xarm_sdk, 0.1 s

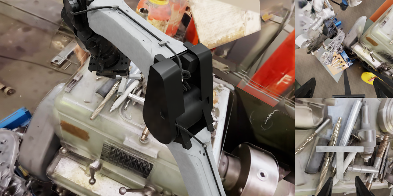R 445 -132 108, 10 -41 -91, -41 -85 34, 38. L 270 270 304, 46 -2 -89, -1 -100 2, 94. Camera 68 -11 558, 51 -31 -80, -29 -94 18
right.set_servo_cartesian([445.0, -131.8, 107.9, 159.6, -14.7, -20.4])
right.set_gripper_position(345)
left.set_servo_cartesian([269.8, 269.6, 304.0, 178.5, -27.5, 0.4])
left.set_gripper_position(848)

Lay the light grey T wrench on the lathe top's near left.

right.set_servo_cartesian([452.7, -129.2, 101.4, 159.1, -16.2, -20.4])
right.set_gripper_position(351)
left.set_servo_cartesian([269.7, 269.5, 304.1, 178.5, -27.5, 0.4])
left.set_gripper_position(850)
